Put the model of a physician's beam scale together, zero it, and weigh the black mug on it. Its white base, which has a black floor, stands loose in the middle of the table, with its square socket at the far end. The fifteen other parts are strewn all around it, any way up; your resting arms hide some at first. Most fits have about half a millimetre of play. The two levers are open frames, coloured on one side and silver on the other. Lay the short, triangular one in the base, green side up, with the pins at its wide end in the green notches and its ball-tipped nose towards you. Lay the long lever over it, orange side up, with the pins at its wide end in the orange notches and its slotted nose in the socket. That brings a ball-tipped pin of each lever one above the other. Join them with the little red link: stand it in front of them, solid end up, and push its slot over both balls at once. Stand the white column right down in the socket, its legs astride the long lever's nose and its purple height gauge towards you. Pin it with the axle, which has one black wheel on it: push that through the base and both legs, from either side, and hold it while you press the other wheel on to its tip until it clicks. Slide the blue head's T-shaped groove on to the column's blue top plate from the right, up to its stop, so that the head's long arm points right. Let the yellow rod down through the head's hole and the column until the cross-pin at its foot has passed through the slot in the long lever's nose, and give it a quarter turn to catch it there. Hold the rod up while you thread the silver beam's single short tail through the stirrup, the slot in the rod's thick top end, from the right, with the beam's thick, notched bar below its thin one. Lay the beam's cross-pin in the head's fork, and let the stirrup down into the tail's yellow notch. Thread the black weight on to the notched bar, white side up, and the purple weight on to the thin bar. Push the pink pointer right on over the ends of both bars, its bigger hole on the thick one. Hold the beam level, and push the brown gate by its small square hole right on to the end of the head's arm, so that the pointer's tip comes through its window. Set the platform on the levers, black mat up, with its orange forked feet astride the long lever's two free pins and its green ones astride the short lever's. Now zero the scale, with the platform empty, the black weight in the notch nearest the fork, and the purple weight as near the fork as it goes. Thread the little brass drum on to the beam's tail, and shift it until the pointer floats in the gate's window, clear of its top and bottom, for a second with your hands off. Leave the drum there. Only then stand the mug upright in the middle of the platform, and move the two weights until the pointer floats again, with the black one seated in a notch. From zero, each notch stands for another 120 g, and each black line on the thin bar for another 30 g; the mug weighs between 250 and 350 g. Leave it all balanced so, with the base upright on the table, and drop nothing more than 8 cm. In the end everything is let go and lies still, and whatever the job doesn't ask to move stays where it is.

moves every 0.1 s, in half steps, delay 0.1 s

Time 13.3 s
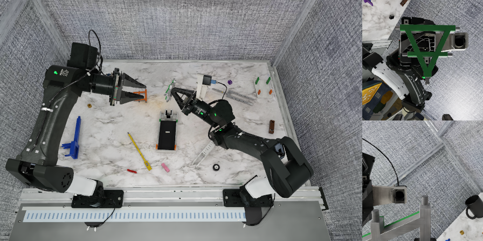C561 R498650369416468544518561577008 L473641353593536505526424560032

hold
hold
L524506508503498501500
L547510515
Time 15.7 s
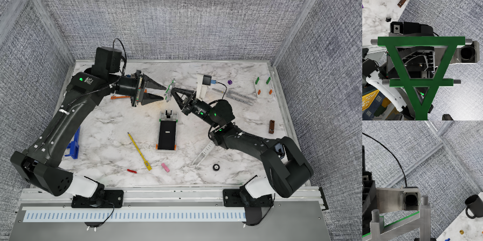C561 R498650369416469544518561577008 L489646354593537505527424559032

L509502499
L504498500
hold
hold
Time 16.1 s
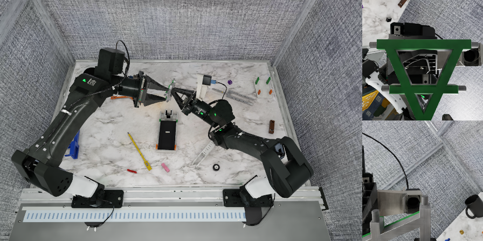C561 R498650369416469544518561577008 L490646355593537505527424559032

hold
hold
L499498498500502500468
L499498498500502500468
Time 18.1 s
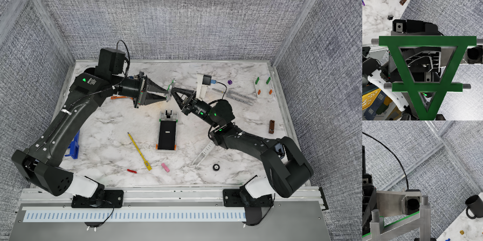C561 R498650369416468544518561577008 L490646354593537503529424559022

L500498507
L499496506
L499496503
L498496501
L497496499
L497496499
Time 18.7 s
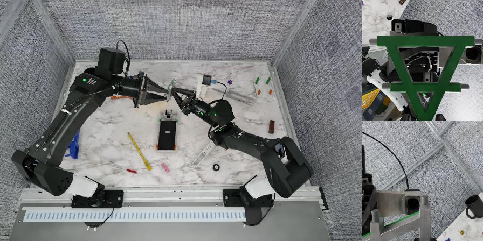C561 R498650369416468544518561577008 L490646354593537503528424559022

L497496499
L497496499
L497496499
L497496499
L498496497
L498494497
L498494497
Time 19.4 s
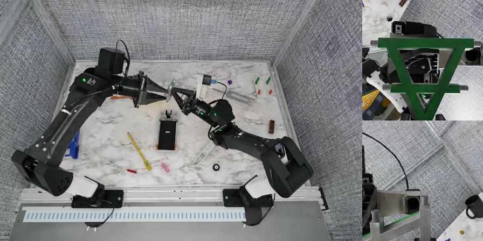C561 R498650369416468544518561577008 L490646354593537504528424559022

hold
hold
hold
L500500500500500500479
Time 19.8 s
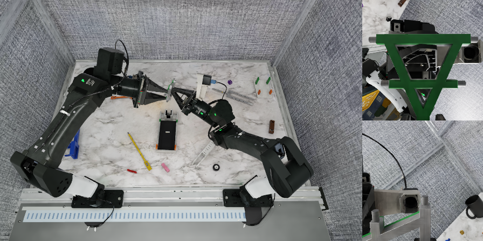C561 R498650369416468544518561577008 L490645354593537505528424559022

L500502500500500500479
L500502500500500500490
L500502500500500500490
L500500500500500500490
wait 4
R502500499500500500523
R502500499500500500523
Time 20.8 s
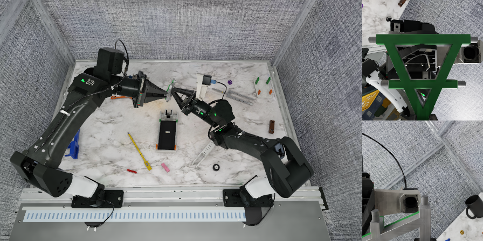C561 R498650369416468544518561577010 L490645354593537505528424559011

R500500500500500500518
R499500498
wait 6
R520510483 L492542505514502522490
R540518467501496497500 L484584513528504546490
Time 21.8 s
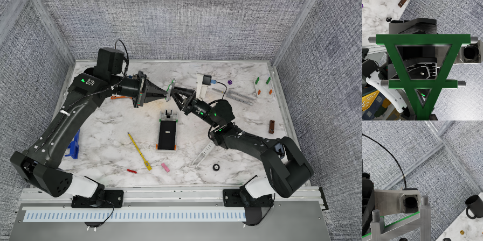C561 R498650369416469544518562577030 L490646354592538505528424558011

R565522453502498499500 L480622520542508568490
R579508449 L480642525547512579490
R587498472507506503500 L476652530551514586490
R592494498507514503500 L473654532553514590490
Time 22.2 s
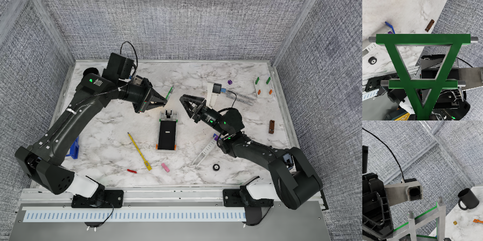C561 R509655364417471547521563575030 L488660356579560511551426543011

R577492519506516501500 L468658532552514592490
R562496526503516501500 L468658535552514592490
R532498513502508499500 L467652541554512591491
R513498501 L469644544557512589491
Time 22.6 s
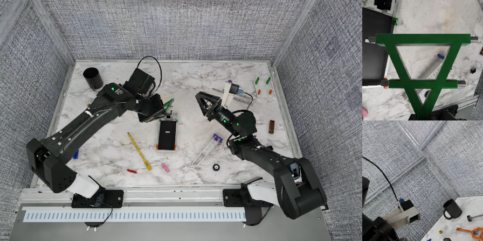C561 R522654368424469557529562573030 L484681357550584521582446522010

R500498493 L473638543558512586491
R500498493 L475634542556514583491
R500498493 L481624536549512573491
R500498493 L485612531542510561491
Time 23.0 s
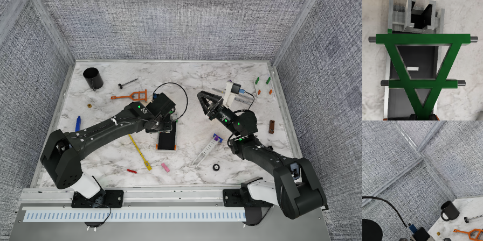C561 R523654368424469557530562573030 L483702358517591537598480503010

R498500494 L491586527531506544491
R500502496 L495568525521502529491
L494538523515498519491
L490522518511498514491
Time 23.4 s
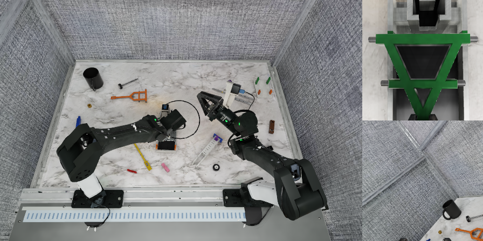C561 R523654367423469556529561574030 L483715359503589546600498497010

L487512513509498513491
L484512508507498515491
L484514505504500514491
L483514504504500514491
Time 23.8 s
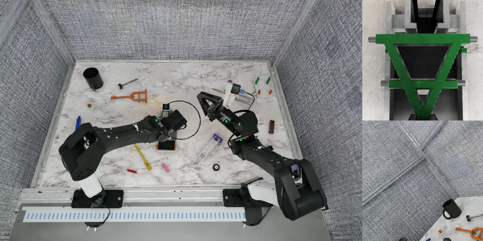C561 R523654367423469556528561574030 L484715361502587549600499498010

L485514503503500512491
L488510500502500511491
L493506500502500506491
L496502500
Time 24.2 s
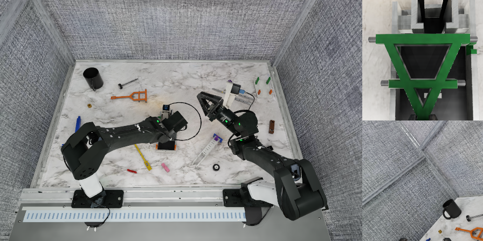C561 R523654367423469556529561574030 L482717361498586550600504498010

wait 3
L502502499
L506504498
L508508497
L511510498
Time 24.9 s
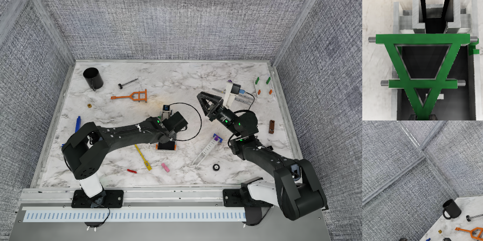C561 R523654367423469556529561574030 L482717361497586550600505497010

L511504498
L510500501
L509496503
L508496505
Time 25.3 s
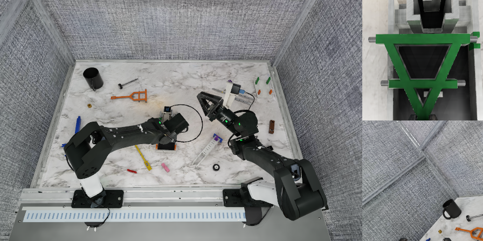C561 R523654367423469556529561574030 L483719360496587550600506496010

L508496505
L509498503
L509498503
L509498503
L508496505
L508496505
L505496504
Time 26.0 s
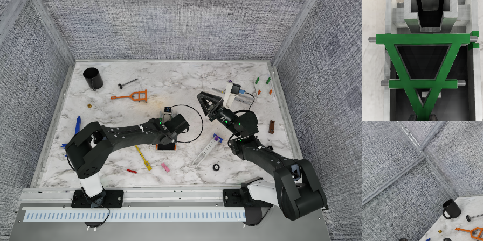C561 R523654367423469556529561574030 L483719360496587550600506497010

L505498504
L505498504
L505500504
L504500502
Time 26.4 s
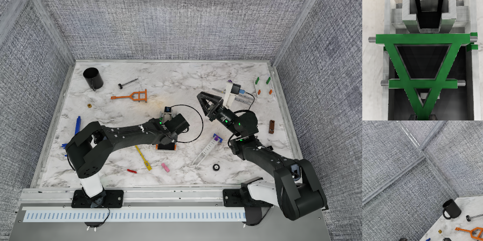C561 R523654367423469556529561574030 L483719361497587550600505497010

L504500502
L504500502
L504500502
L503502501
hold
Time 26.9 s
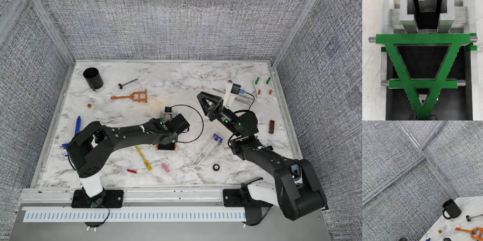C561 R523654367423469556529561574030 L484720361497586550600505497010

hold
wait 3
L500504500
L502504499
L502504499
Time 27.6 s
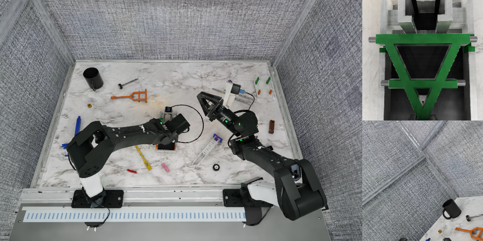C561 R523654367423469556529561574030 L484720361497586550600505497010

hold
L502502499
hold
L503502501
L502504499
hold
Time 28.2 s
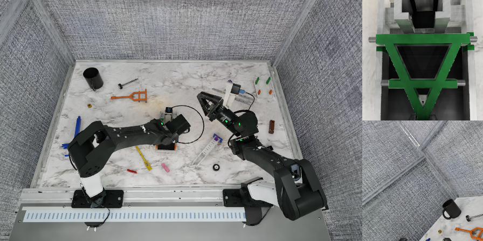C561 R523654367423469556529561574030 L485721361497586550600505497010

L503502501
hold
L503502501
L503502501
L506502501
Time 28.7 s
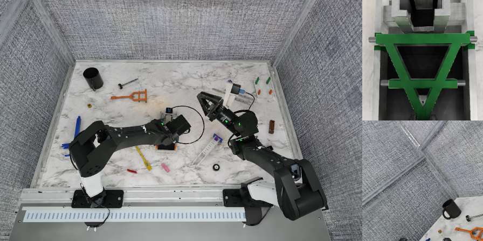C561 R523654367423469556529561574030 L485721361497586550600505497010

L503502501
hold
L503500501
hold
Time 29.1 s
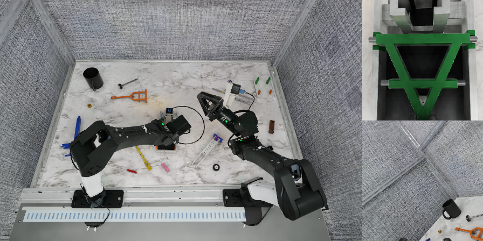C561 R523654367423469556529561574030 L485722361497586550600505498010

L503502501
L503504501
L500504500
L500504500
L499504498
L499506498
L499506498
L499506498
L499506498
L499506498
L499506498
